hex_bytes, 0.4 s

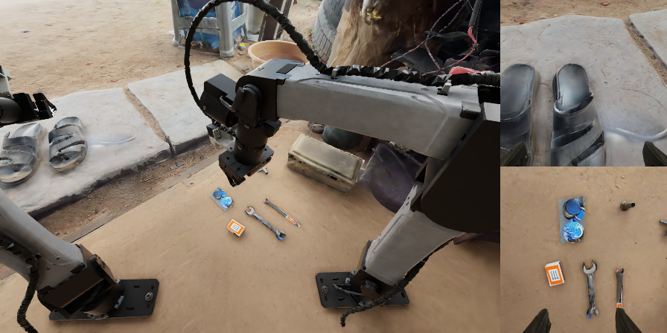R 0 388 306, -12 99 12, 70 -1 71, 52. L -578 367 492, -23 59 77, 94 -8 34, 93. Camera 541, 4 75 66, 100 -5 0

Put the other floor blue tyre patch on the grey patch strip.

80080780A800800800719800800800800800800000
